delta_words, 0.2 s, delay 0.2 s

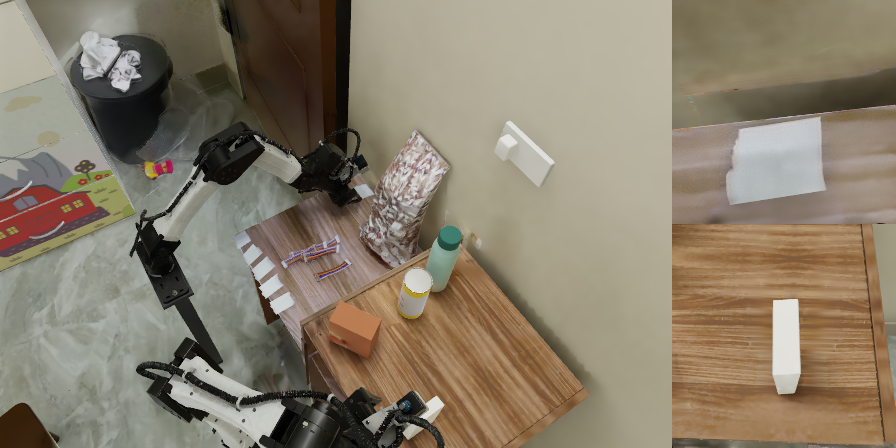R 94 884 179, 59 70 40, 55 0 -83, 94. L 52 1251 924, 63 72 28, 41 0 -91, 70. Camera 1285, 0 84 54, 100 0 0

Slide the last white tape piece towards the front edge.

R right 0 open 1 L right 13 down 9 away 11 tipaway 0 open 1
